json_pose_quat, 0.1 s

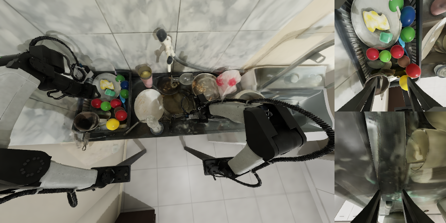R 299 -266 -7, -2 -21 -98, 100 -6 -1, 41. L 410 370 210, 15 -2 -99, -17 -99 0, 63. Camera 172 10 666, 27 -5 -96, -6 -100 3
{"right": {"position": [0.299, -0.266, -0.007], "rotation": [0.072, 0.724, 0.681, -0.081], "gripper": 0.041}, "left": {"position": [0.410, 0.370, 0.210], "rotation": [0.006, 0.993, -0.083, 0.078], "gripper": 0.063}}

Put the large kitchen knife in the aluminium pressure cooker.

{"right": {"position": [0.296, -0.266, -0.007], "rotation": [0.068, 0.726, 0.679, -0.084], "gripper": 0.000}, "left": {"rotation": [0.007, 0.993, -0.083, 0.079]}}
